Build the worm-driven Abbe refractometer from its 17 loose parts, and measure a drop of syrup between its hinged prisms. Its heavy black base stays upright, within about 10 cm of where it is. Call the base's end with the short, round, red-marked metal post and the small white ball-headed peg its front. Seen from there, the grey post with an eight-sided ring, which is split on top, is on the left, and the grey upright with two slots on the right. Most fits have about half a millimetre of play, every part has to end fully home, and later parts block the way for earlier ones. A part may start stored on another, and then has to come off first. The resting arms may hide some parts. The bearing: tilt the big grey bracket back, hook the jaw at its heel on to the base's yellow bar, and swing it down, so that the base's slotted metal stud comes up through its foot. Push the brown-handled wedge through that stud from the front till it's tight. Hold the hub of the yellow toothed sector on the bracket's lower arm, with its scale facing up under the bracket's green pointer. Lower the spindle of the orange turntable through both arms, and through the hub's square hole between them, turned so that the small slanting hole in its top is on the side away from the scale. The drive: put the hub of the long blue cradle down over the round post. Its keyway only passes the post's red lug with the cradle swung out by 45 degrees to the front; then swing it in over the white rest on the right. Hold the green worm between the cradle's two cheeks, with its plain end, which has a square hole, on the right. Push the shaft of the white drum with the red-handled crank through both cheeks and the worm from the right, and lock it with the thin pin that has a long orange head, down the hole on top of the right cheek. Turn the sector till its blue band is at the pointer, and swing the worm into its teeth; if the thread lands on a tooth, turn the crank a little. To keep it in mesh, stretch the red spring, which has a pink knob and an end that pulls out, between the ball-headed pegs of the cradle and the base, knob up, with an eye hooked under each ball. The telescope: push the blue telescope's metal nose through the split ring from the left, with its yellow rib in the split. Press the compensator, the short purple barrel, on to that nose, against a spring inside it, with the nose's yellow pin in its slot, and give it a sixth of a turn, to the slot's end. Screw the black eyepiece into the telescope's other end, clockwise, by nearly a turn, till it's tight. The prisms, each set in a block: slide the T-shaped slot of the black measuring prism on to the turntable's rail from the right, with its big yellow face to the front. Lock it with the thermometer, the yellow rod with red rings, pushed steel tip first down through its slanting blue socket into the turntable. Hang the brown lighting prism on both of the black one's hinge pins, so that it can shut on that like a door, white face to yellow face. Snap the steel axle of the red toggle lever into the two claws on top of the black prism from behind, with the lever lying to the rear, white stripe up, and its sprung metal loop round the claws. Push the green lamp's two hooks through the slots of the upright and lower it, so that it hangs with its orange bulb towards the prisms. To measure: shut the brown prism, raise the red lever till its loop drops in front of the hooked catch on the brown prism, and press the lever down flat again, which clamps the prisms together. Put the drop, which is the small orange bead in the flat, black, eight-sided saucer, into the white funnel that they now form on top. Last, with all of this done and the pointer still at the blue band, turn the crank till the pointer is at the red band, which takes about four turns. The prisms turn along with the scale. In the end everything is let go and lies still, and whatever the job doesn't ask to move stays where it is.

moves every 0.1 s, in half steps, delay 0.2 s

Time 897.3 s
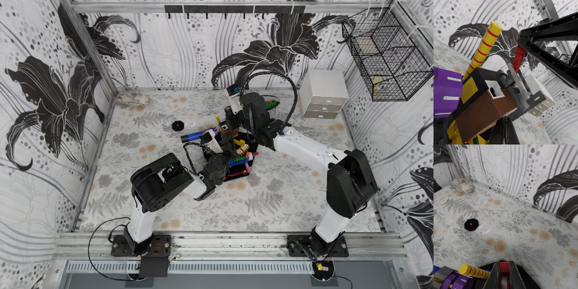C559 R508672392452547574584502554012 L513690376532500595567429477000

R508488477
R508490477
R508488477
R508490477
R508490477
R508490477
R508490477
R508490477
R507490480
R504492486
R501494493
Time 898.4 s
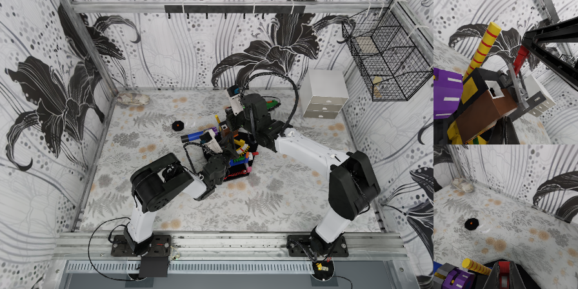C559 R509671390452546574584500554012 L513690376532500595567429477000

R499496494
R500496496
R500496496
R500494496
R500496496
R500496496
R500496496
R500496496
R500496496
R498496496
R499496498
R499496498
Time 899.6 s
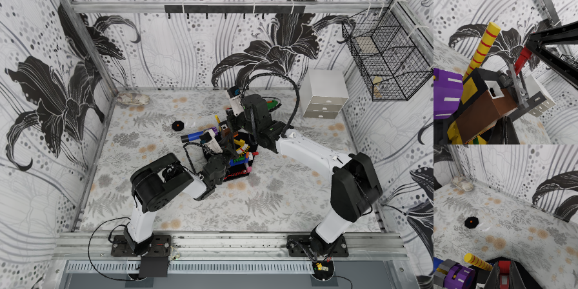C559 R509671389452547574584500554011 L513690376532500595567429477000

R499496498
R497496499501500502514
R497496499501500502508
hold
R500502504
